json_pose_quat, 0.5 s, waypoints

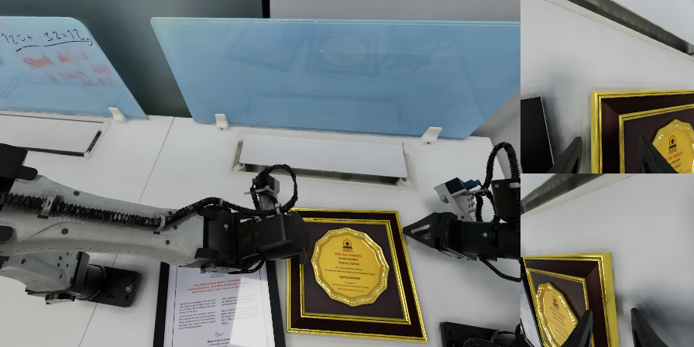R 192 -272 27, 23 58 -78, 0 -80 -60, 36. L 176 -6 37, 53 -37 -76, 6 -88 47, 52. Camera 1 -9 568, 48 14 -87, 15 -99 -7
{"right": {"position": [0.192, -0.272, 0.027], "rotation": [0.311, -0.943, 0.039, -0.110], "gripper": 0.036}, "left": {"position": [0.176, -0.006, 0.037], "rotation": [0.223, 0.934, 0.094, 0.261], "gripper": 0.052}}

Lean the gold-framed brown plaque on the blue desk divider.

{"right": {"position": [0.202, -0.268, 0.015], "rotation": [0.317, -0.939, 0.029, -0.127], "gripper": 0.035}, "left": {"position": [0.173, -0.005, 0.019], "rotation": [0.231, 0.932, 0.100, 0.262], "gripper": 0.051}}
